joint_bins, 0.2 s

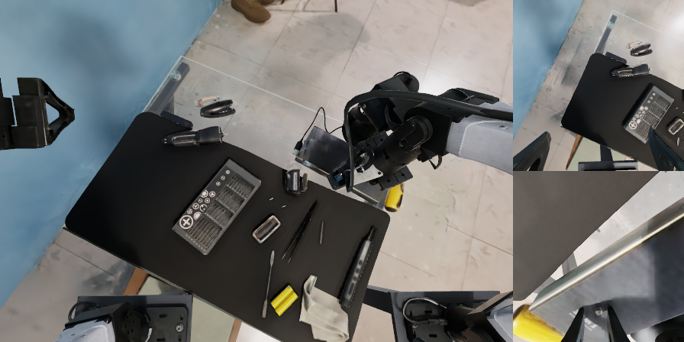R joints 26 106 70 -54 1 -86, 295 -168 37, 0 0 -100, 93 37 0, 20. L joints 12 78 100 -84 7 11, 279 348 317, 48 -2 -87, -2 -100 1, 92. Camera 118 85 587, 32 -2 -95, -1 -100 2

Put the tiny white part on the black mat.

128 128 128 128 127 128 0 128 128 128 128 128 128 255
